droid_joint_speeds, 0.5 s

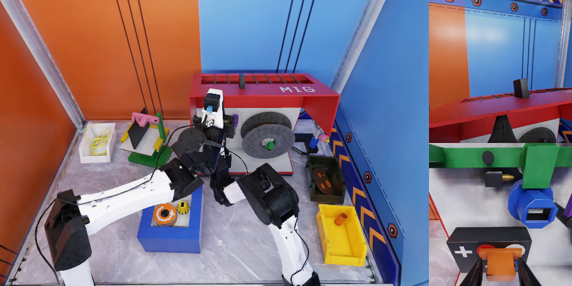R joints 34 127 62 58 34 4, 507 -76 114, 99 0 -11, 0 -100 0, 40. L joints -57 106 92 35 -40 14, 383 -82 448, 93 -25 27, -25 -97 0, 0. Camera -127 -58 873, 65 -1 -76, -1 -100 0

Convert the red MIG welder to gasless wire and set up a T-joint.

[0.00, 0.00, 0.00, 0.00, 0.00, 0.00, 0.83, 0.00, 0.00, 0.00, 0.00, 0.00, 0.00, 1.00]
